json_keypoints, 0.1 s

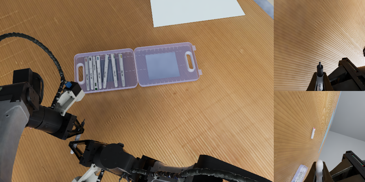R 231 182 90, 46 83 -30, -5 36 93, 11. L 269 166 107, -6 -51 -86, -46 -75 47, 11. Camera 76 22 798, 39 -4 -92, -10 -99 0
{"right": {"points": [175.0, 82.3, 126.3, 231.5, 176.8, 76.2, 229.9, 187.9, 104.6]}, "left": {"points": [275.8, 227.3, 209.8, 261.7, 154.5, 114.2, 276.2, 177.9, 99.3]}}

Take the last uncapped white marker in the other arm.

{"right": {"points": [176.2, 82.2, 124.9, 232.8, 177.6, 78.2, 232.0, 185.2, 97.1]}, "left": {"points": [276.8, 227.3, 209.7, 257.1, 146.9, 119.1, 280.9, 185.6, 94.3]}}
